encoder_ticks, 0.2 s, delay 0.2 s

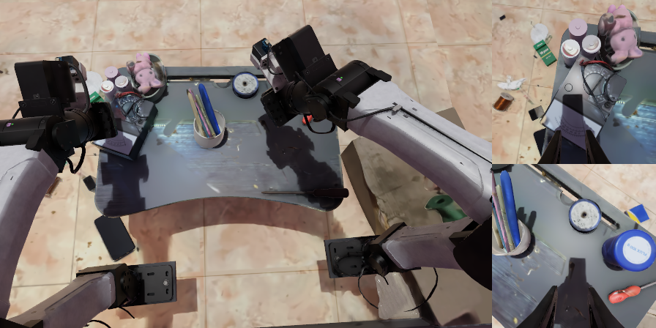R joints 31 92 70 -39 0 0, 345 -79 396, 41 24 -88, 50 -87 0, 31. L joints 1 79 55 -36 -4 -4, 343 286 392, 50 7 -86, 8 -100 -3, 25. Camera 64 30 966, 25 -6 -97, -12 -99 3
2405,3099,2840,1609,2048,2044,31,2064,2952,2679,1642,2007,2005,25

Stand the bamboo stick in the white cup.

2405,3099,2840,1609,2048,2044,31,2093,2967,2717,1602,2043,2044,25
